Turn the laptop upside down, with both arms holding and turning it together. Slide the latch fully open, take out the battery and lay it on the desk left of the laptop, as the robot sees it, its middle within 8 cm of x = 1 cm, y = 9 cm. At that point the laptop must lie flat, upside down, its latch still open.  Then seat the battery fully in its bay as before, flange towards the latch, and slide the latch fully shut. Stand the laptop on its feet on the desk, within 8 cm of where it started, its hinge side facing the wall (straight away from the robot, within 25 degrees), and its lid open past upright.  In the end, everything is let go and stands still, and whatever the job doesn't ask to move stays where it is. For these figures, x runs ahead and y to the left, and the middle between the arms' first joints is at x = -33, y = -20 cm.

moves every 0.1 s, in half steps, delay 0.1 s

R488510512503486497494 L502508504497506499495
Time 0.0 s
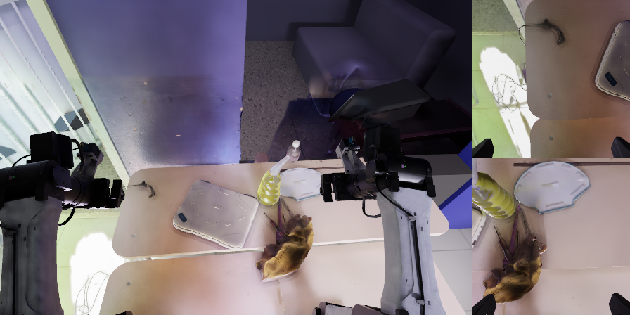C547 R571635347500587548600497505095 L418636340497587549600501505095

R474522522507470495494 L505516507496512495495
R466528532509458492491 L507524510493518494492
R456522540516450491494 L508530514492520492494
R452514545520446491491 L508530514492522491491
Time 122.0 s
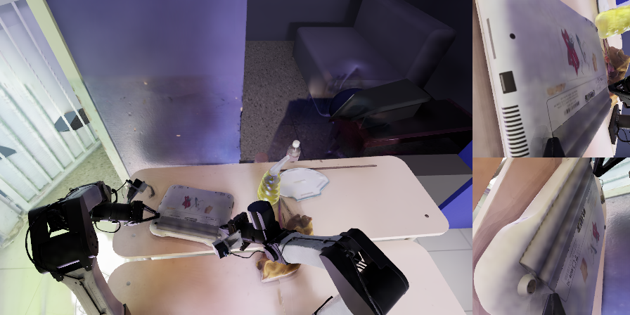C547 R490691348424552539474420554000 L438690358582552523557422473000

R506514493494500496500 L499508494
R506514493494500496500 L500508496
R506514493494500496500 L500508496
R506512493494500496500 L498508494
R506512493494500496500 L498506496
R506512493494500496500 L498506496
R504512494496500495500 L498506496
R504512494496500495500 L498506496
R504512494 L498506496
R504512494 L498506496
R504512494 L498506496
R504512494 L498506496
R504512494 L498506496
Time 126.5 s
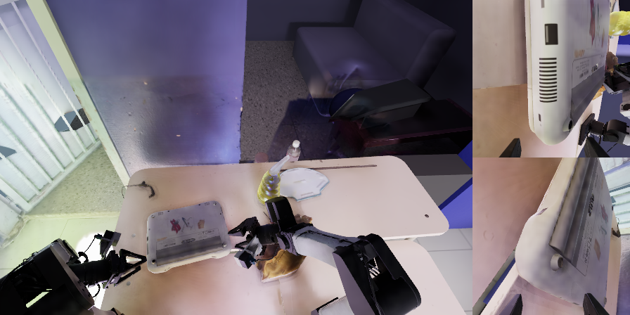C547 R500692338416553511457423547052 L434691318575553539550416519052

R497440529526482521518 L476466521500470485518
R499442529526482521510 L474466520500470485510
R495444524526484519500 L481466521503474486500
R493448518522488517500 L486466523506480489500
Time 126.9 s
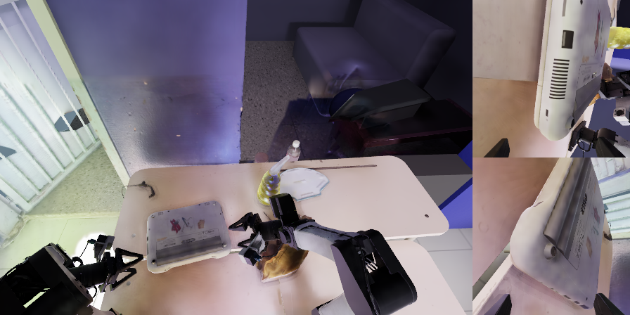C547 R501690340413549508458419542070 L431690317573553543544415528070

R490450517522490515500 L491466524509484492500
R491450519520492516500 L491466524510486493500
R491450519519494514500 L491466524512486493500
R492452521519494514500 L491466524513486495500
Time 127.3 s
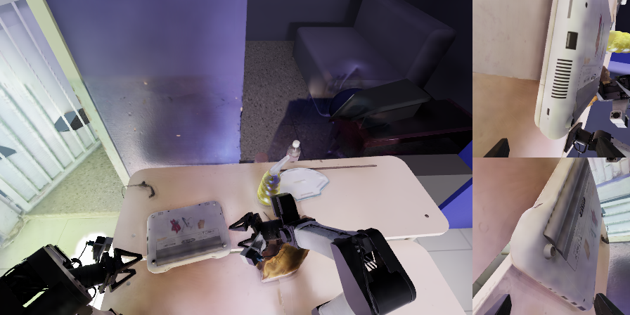C547 R501689340412548507459418541070 L431690317573552543543415530070

R493456520518496512500 L491468524513488495500
R496466515517496508500 L491472524513490499500
R497478508511498506500 L493478518511494500500
R497484503508498503500 L495486513508496499500
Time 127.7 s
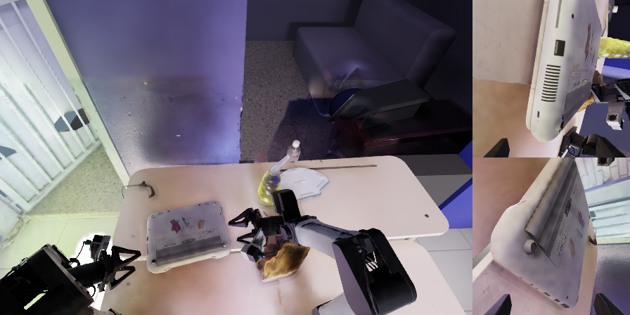C547 R500685342410543508462414534070 L430687320572549549540413528070

R499492503 L498494505
hold
hold
L500504500
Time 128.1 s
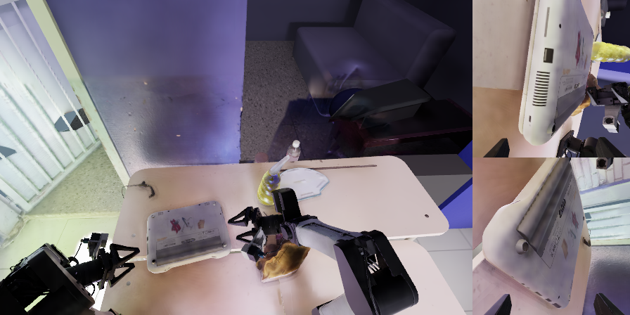C547 R500684342410542508462413533070 L430686320572548550539412528070

L500504500
L500504500
L500504500
hold
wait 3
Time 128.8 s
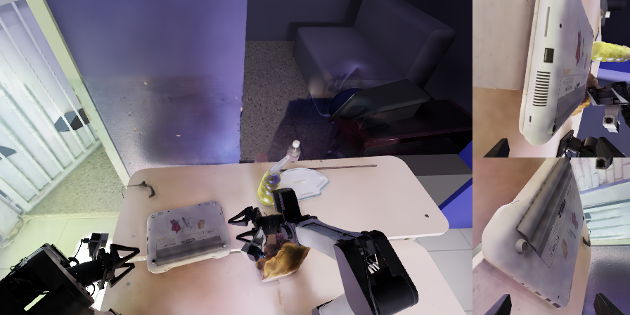C547 R500684342410542508462413533070 L430686320572547550539412527070

hold
L504520498506502498500
L507536497512502493500
L514548496517502488500
L518550497521500489500
L522534506521500493500
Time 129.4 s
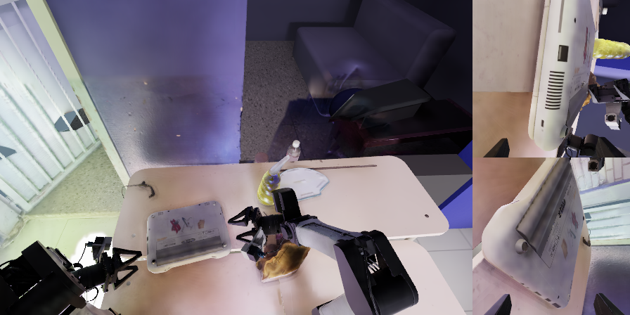C547 R500684342410542508462413533070 L432692319576541550533409524070

L526520515518498497500
L533510521514498498500
L537504521511498495500
L535500522507494495500
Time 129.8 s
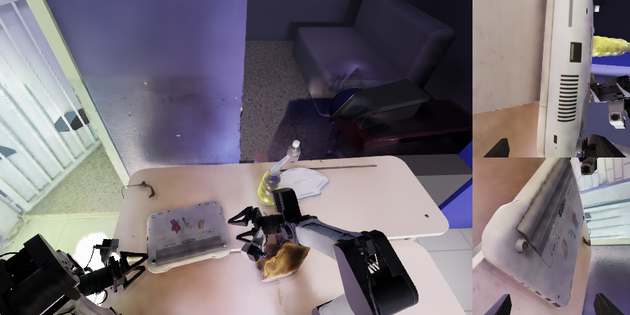C547 R500684342410542509462413533070 L437696321578536552532407516070

L528498521507492495500
L523498518504492494500
L513498514501492493500
L510498513501494493500
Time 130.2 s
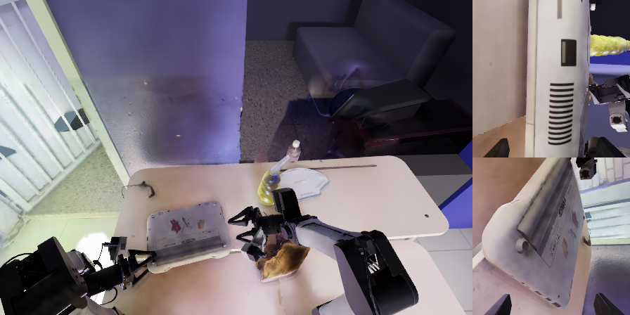C547 R500684342410542509462413533070 L441696324577534554531406514070

L514496512502496495500
L519496509502496495500
L521496508502496495500
L515496509502496495500
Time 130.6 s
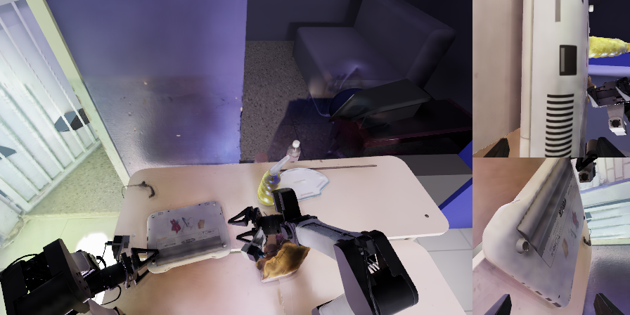C547 R500684342410543509462413533070 L443696325578533554530406514070

L508498509500496496492
L505496507500496496492
L503496503500496496493
L504496500
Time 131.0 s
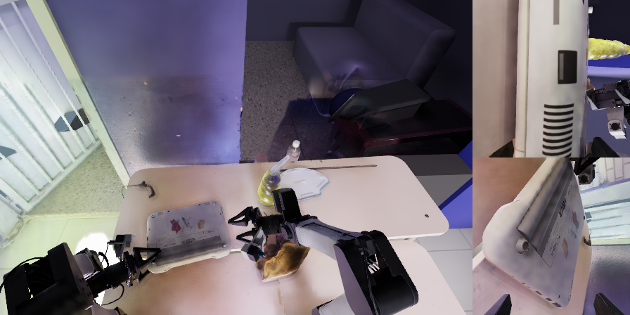C547 R500684342410543509462413533070 L443696326577532555529405514062

L506496498
L506496498
L506496498
L503496501
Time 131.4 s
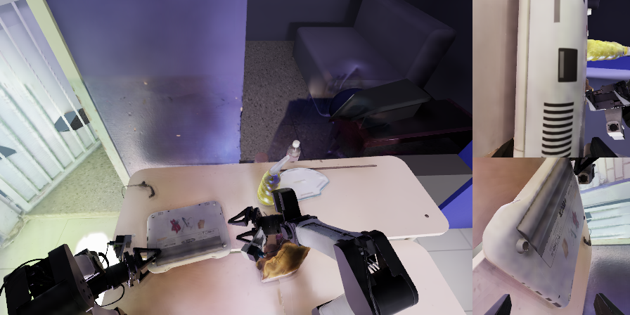C547 R500684342410543509462413533070 L444696326577531556528405515061

L502498499503500497492
L500500500506500493492
L500500500506500493484
L502500499505502491484
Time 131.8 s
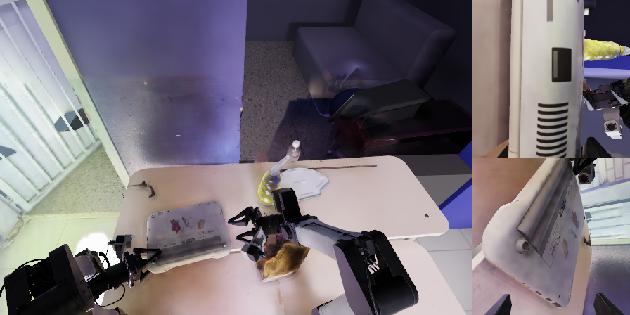C547 R500684342410543509462413533070 L444696326578529555526404513049

L500496500507500495484
L500496500503500497484
L498496501502500499492
L500496500502500499492
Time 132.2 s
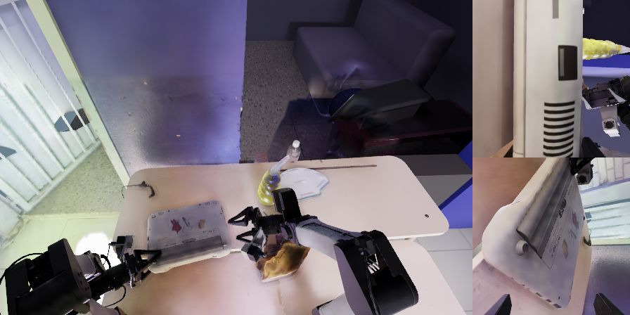C547 R500684342410543509462413533070 L445696326579526556524404511047

L500496500502500499492
L498496501
L498496501
hold
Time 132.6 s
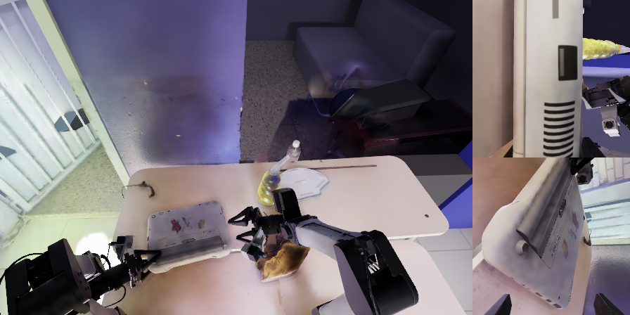C547 R500684342410543509462413533070 L445696325579526556524404511047

L498496501
hold
hold
hold
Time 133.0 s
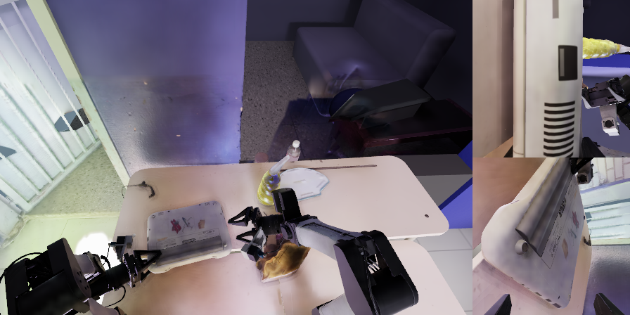C547 R500684342410543509462413533070 L445696325579526556524404511046

hold
R499498507495500504500 L499490503501496493490
R500496515491500510500 L499480503501494487490
R500494520488500514500 L501466506500492478490
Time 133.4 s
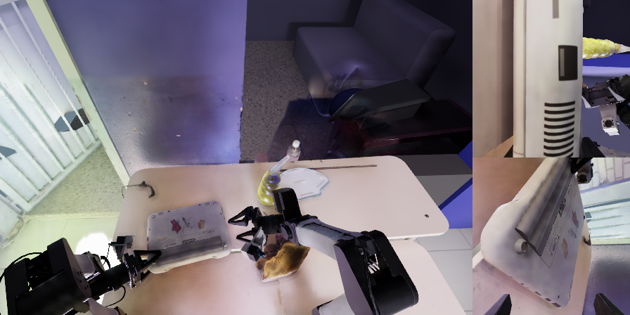C547 R500683343410542509463413533070 L445696325579526556524404511046

R497496519484498518500 L500454511500490470490
R494494518484496520500 L500444515492488462490
R493490518484496520500 L501436517487488455490
R493488518485494522500 L499430518479488455484
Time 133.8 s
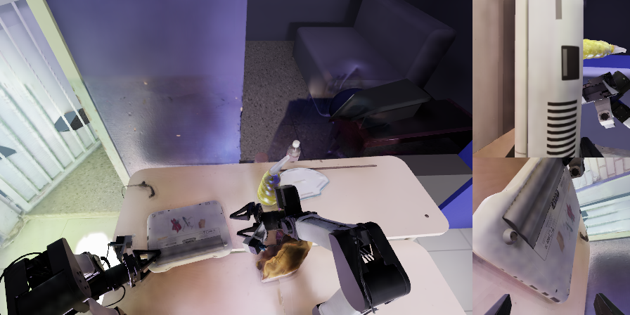C547 R501683347407537508469414540070 L445693325579523557519403512044

R493486518485494522500 L498426520474490455492
R493490509488494518500 L498424520472490455484
R494494502492496512500 L500424520470490454492
R494496496495496509500 L502434514474490459492
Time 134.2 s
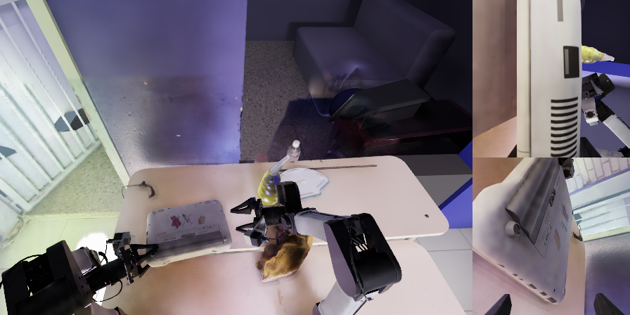C547 R501682350405531506475414544070 L444688328580522556511403522042

R496500495496496506500 L502436514475492461492
R496502495495496504500 L503440516473492462490
R496504495495496504500 L503440516474492463490
R498504496 L502442514474492465490
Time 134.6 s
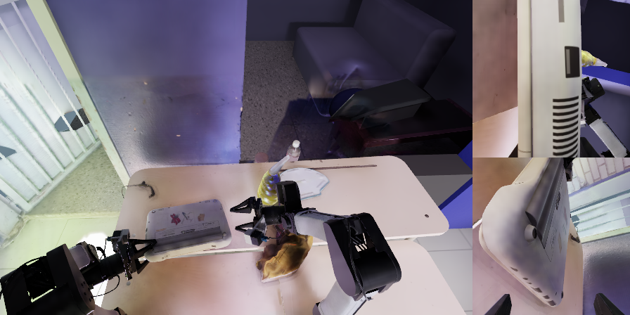C547 R500681350404529505476414544070 L443684329581522555505405531041

R498502496 L500444515477492466490
L502446514480492467490
L502448514482492468490
L502446514483492470490
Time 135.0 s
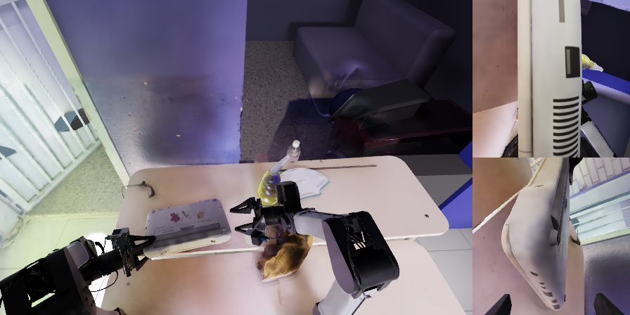C547 R500681349404528503477414545070 L443681330581523554501408538040

L501450513486492471490
L502456510488492472490
L504458509491492473490
L504460509493492473490
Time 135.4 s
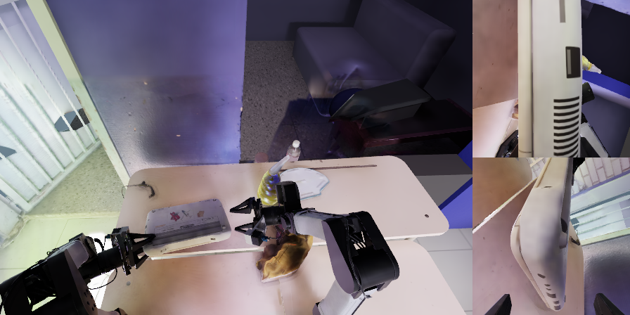C547 R500681349404528503477414545070 L443680331581524553501409540040

L503460507493494473490
L503462507493494475490
L503462507495494474490
L503466507496494476490
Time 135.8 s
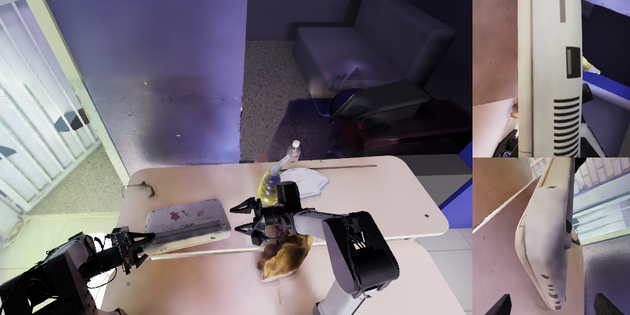C547 R500681349404528503477414545070 L443680331581524553499409542040

L502468506499494477490
L504470505500494478490
L504472505502494480490
L504472505504496483490
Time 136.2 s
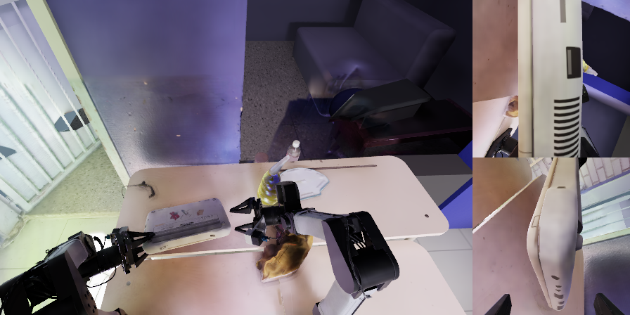C547 R500681349404528503477414545070 L443679331581524553496411546040

L502476504506496484490
L502476504509496485490
L502478506510496487490
L502478506510498487490
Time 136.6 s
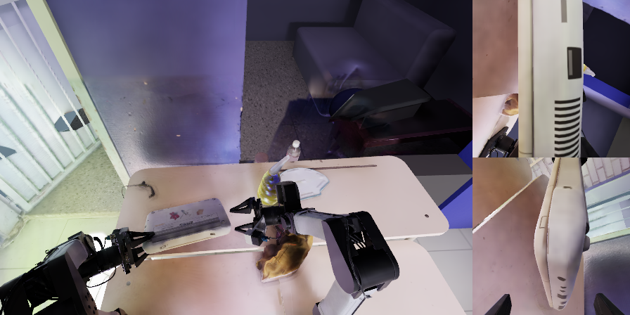C547 R500681349404528503477414545070 L443678331582523553494412547040

L502478506510496487490
L501478506511496489490
L501478506510496487490
L501478506511496489490
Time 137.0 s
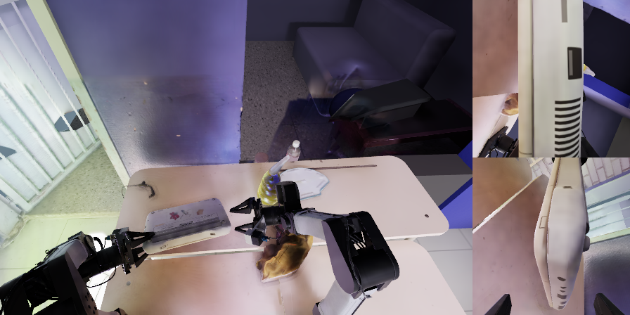C547 R500681349404528503477414545070 L443678331582523553494412547040

L501478506511496489490
L501478506510496487490
L501478506510496487490
R479504502499498503500 L501478506510496487490
R458508503499496507500 L501478508510496487490
R463508505499498507500 L501478508511498489490
R458506505499498507495 L499478509509498490490
R461496510499500509495 L498476510509496490490
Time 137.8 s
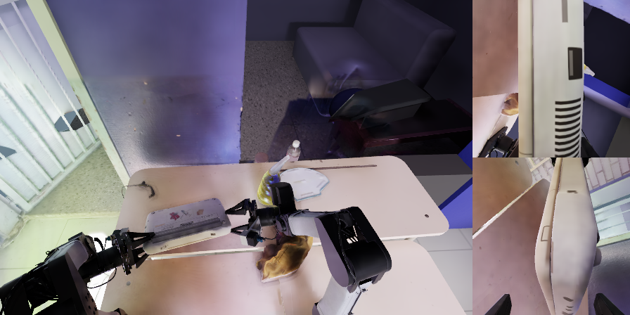C547 R495683349403525500478414547067 L444678331582522553494412547040

R457496512501498508500 L498478510509496490490
R468496511501500508500 L499478509509496490490
R473492514503500507500 L499478507509496490490
R476490515505502507500 L499478507509496490490
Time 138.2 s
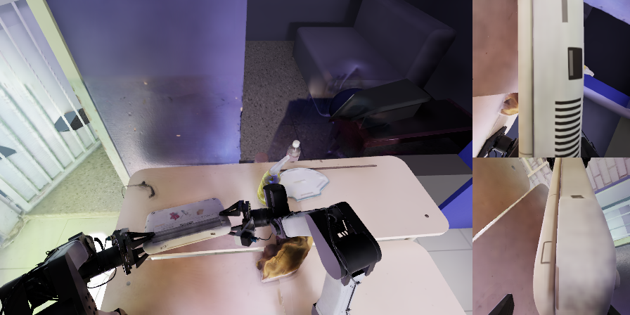C547 R491684349403523499480415548065 L444678331582522553493412547040

R474492511502500506500 L499478507511498491490
R474492511502500506500 L499478507511498491490
R475492513503500507500 L499478507511498491490
R473490514505500507500 L499478507511498489490
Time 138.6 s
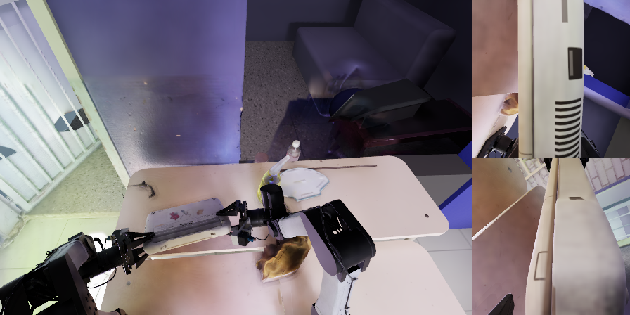C547 R488685349402521498481415549065 L444678331582522553493412547040

R476490515507500506500 L499478509509498490490
R480486515507502506493 L499476509508498488490
R487486516506502504493 L499476509506496489490
R491488515506502504488 L498476510506496489490
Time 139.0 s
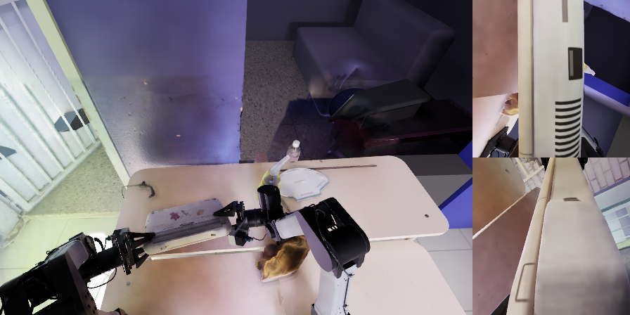C547 R486685349402519497482415549059 L444678331582522553494411546040

R490488513505502502491 L499476509506496489490
R492490512505502502495 L499476509508496488490
R491490510 L499476507508496488490
R493492509 L497476508509496490490
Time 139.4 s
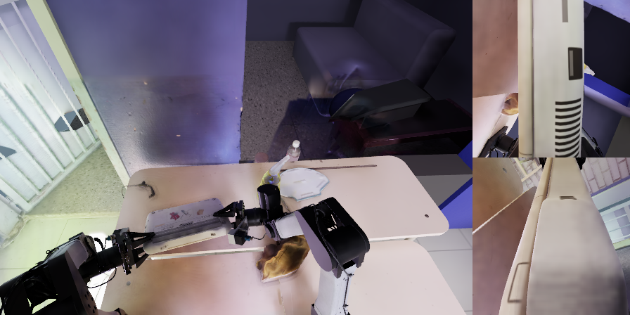C547 R485684350402519498482414548051 L444678331582522553494412547040

R494496507 L499478507509496490490
R497498503503500501493 L499478507509496490490
R498500501500500500493 L501478506509496490490
R500500500500500500486 L501478506509496490490
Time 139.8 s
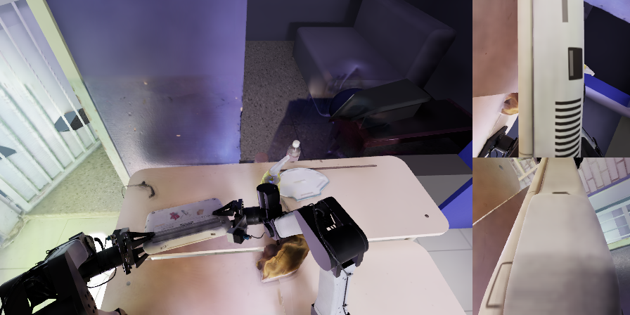C547 R485684351402518499483413547044 L444678331582522553494412547040

R499500498500500500486 L501478506509496490490
R500500500500500500486 L501480506509496490490
R501504497497500499486 L501480506511498491490
R503504497497500499493 L501480506511498491490
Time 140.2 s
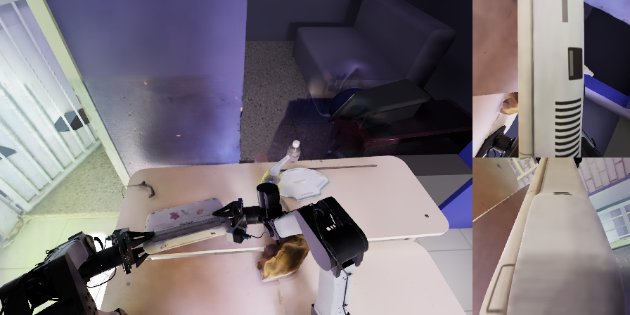C547 R485683351402518499484413546036 L444678331582522553493413548040

R502504495497498499493 L501480506511498491490
R502504495497498499493 L501480506511498491490
R502504495 L501480506511498491490
R502504495 L501480506511498491490
R502504495 L501480506511498491490
R502504495 L501480506511498491490
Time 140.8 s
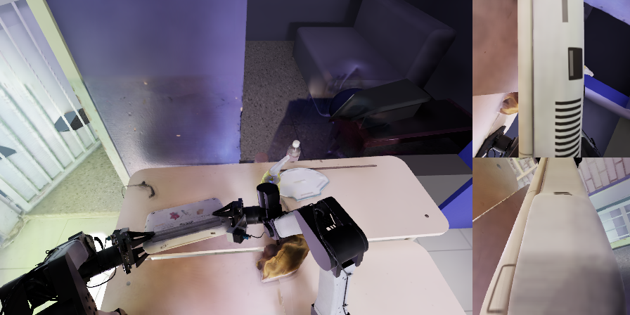C547 R485683351402518499484413546036 L444678331582522553493412548040

R503504497 L501480506511498491490
R501504497 L499480507511498491490
R501504497 L499480507509496492490
L499480507509496492490
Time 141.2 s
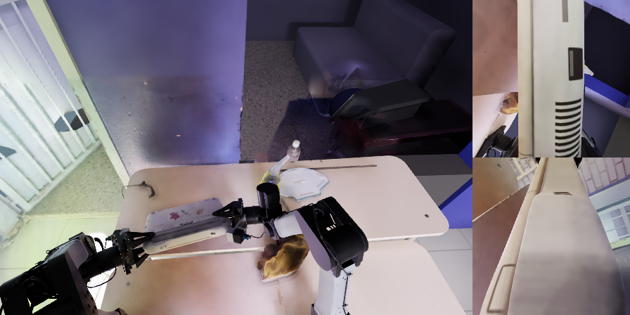C547 R485683351402518499484413546036 L444678331582522553493412547040

L499478507509496492490
L499478507509496492490
L499478507509496492490
L499480507509496492490
R501502497 L499480507509496492490
